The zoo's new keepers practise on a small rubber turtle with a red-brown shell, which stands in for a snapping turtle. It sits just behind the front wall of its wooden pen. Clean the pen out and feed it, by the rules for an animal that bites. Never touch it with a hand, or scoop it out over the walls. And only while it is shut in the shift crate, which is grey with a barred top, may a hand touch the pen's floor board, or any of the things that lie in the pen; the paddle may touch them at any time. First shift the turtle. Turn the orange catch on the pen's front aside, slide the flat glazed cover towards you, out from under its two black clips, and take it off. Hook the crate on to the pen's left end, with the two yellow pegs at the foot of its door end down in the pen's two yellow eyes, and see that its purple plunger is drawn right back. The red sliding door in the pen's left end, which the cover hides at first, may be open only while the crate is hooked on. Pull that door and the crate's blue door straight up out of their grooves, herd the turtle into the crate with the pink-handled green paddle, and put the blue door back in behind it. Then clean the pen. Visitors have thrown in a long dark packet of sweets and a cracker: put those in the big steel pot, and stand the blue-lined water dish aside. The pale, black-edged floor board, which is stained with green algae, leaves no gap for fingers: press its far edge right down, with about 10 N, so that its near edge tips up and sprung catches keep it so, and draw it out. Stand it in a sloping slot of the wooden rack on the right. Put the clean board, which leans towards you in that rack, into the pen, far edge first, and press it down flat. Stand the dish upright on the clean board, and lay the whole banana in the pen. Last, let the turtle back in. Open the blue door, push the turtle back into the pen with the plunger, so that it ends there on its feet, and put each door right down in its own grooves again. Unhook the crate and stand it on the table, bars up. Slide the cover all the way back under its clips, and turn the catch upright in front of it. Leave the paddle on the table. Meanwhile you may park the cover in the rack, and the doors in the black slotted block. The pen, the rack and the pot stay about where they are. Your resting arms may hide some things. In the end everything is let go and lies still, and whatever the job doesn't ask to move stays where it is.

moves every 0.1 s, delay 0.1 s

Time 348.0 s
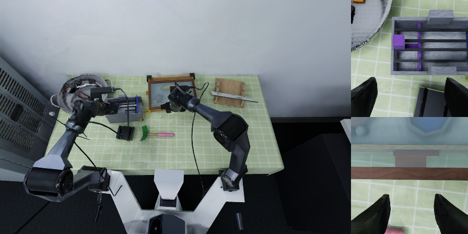C563 R506708366498597526600500510044 L425690357497587548600499508069

R500498502
hold
hold
hold
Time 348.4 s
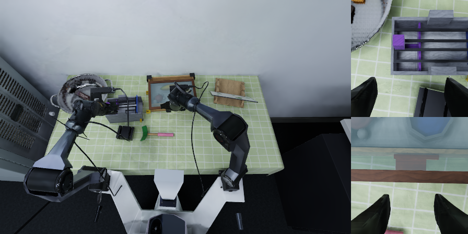C563 R506707367498596527599499510044 L425690357497587548600499508069

hold
R500510502
R500519504
R499519505
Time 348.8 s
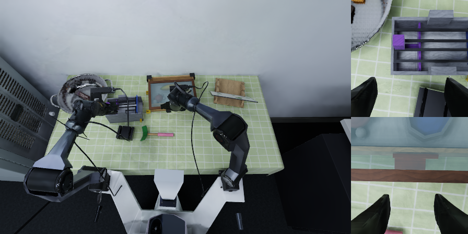C563 R506709367499597526599499511044 L425690357497587548600499508069

R499514507
R499506514
R499502520
R498499525
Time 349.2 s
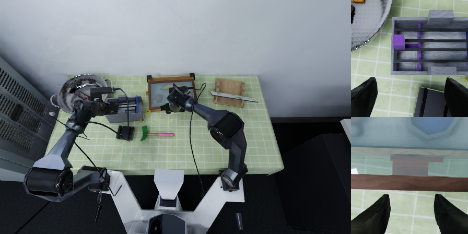C563 R506713370499597526599498511044 L425690357497587548600499508069

R498498524
R499499516
R499499514
R498498513
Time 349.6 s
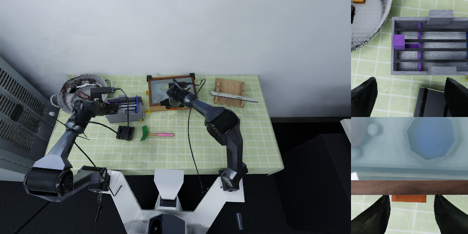C563 R506713375499597526599497512044 L425690357497587548600499508069

R499498511
R500498507
R501498506
R501498506
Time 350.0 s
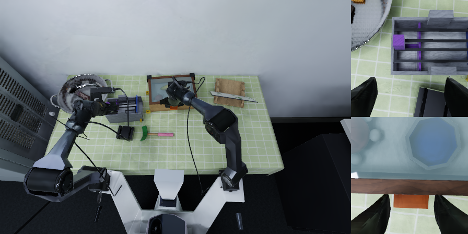C563 R505713377499597525599498512044 L425690357497587548600499508069

R501498506
R501498506
R501498505
R501499504
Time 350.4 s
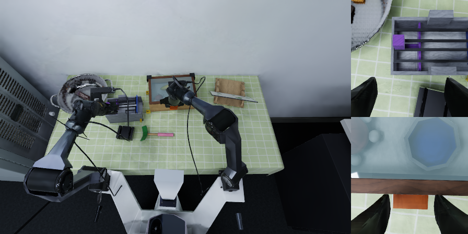C563 R505713377499597525599498511044 L425690357497587548600499508069

R500499504
R500497500
R501496497
R501495496
R502494493
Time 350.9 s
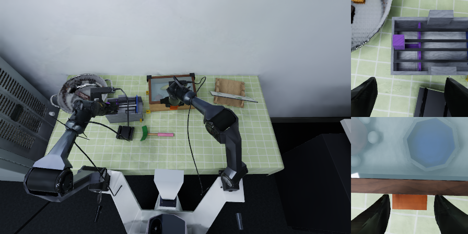C563 R505713377498597525599499511044 L425690357497587548600499508069

R503494491
R503495489
R502497489
R501499491
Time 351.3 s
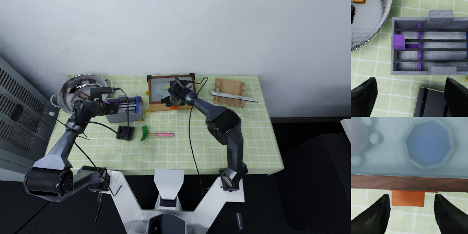C563 R506711377497596527599500511044 L425690357497587548600499508069

R500501492
R500501492
R500501492
R500501492
R499501493
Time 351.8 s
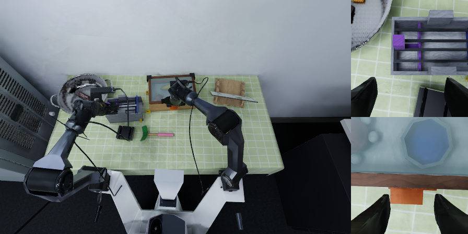C563 R507711376498596527599500511044 L425690357497587548600499508069

R499500495
R500500496
R500501497
R501501498
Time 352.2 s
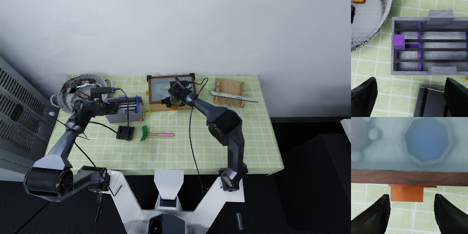C563 R506711375498596527599500511044 L425690357497587548600499508069

R501501498
hold
hold
hold
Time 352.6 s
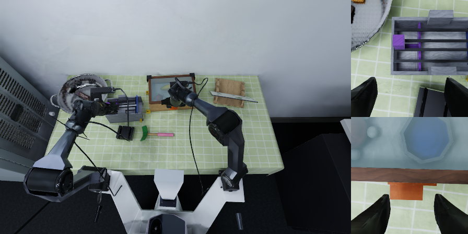C563 R507711375498597526599499511044 L425690357497587548600499508069

hold
R500506500
R500513501
R499519501
R498522503
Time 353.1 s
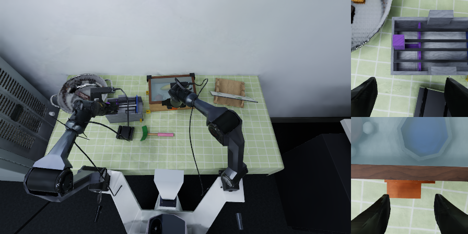C563 R508713374499597525599498510044 L425690357497587548600499508069

R498522504
R498521504
R499517504
R501517504
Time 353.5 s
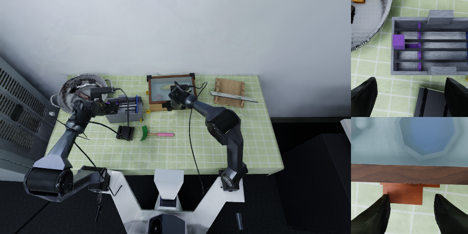C563 R507718374498596526599499511044 L425690357497587548600499508069

R504517503
R507517503
R508516503
R508514503
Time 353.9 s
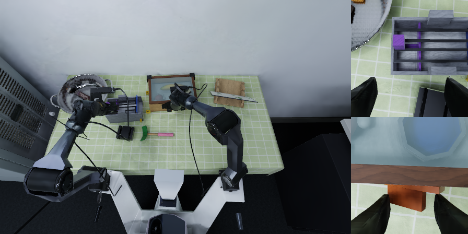C563 R507720374496596527599500512044 L425690357497587548600499508069

R508512503
R507511503
R507511503
R507510503
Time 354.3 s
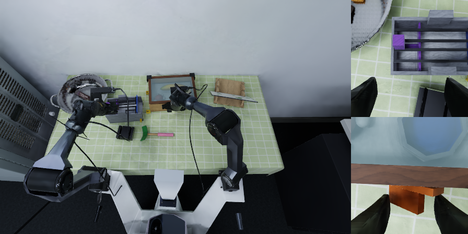C563 R507721374496596527599500512044 L425690357497587548600499508069

R506507502
R504503501
R499497492
R496493483
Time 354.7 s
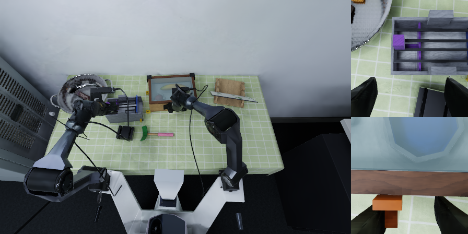C563 R509723375498597526599499510044 L425690357497587548600499508069

R495489479
R494485480
R493473485
R493463488
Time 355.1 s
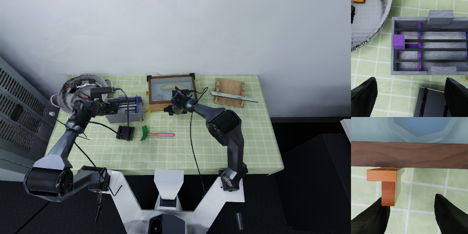C563 R510722370500597525599498510044 L425690357497587548600499508069

R494450488501499502536
R493441487502499503536
R497442483502499503522
R502448479501498503500
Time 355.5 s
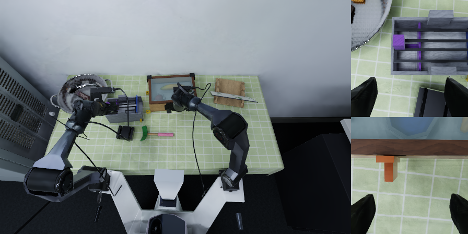C563 R512708368501596526600497509080 L425690357497587548600499508069

R500464483500498503500
R495478489500498503500
R491487493501498503500
R489488495501498504500
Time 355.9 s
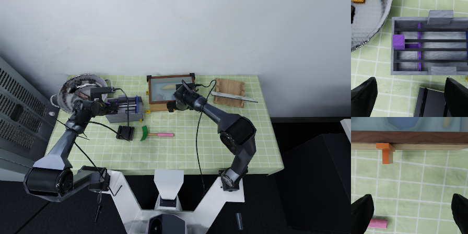C563 R515702364502597525600496509080 L425690357497587548600499508069

R489488495501498504500
R489488496501498504500
R491490497501498503500
R494493498
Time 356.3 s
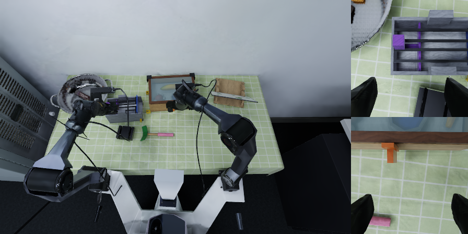C563 R513700364499597526599498510080 L425690357497587548600499508069

R497497498
hold
hold
hold
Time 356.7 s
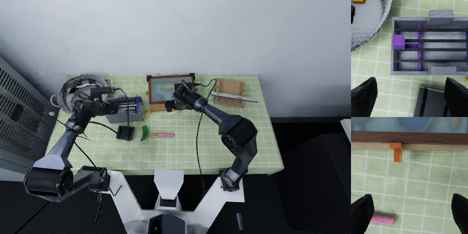C563 R512699363498597526599499511080 L425690357497587548600499508069

hold
hold
hold
hold
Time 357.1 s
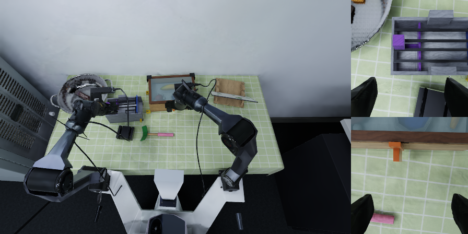C563 R512699363498597526599499511080 L425690357497587548600499508069

hold
hold
hold
hold
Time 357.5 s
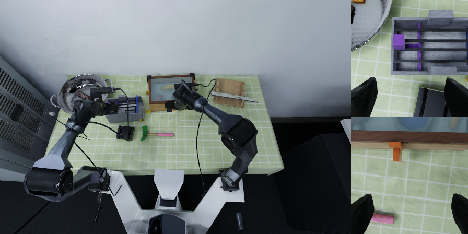C563 R512699363498597526599499511080 L425690357497587548600499508069

hold
hold
hold
hold
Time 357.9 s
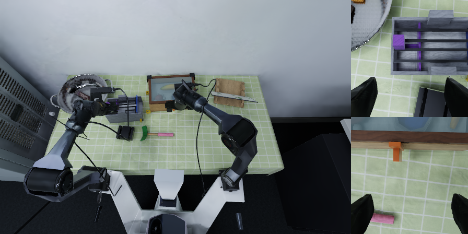C563 R512699363498597526599499511080 L425690357497587548600499508069

done
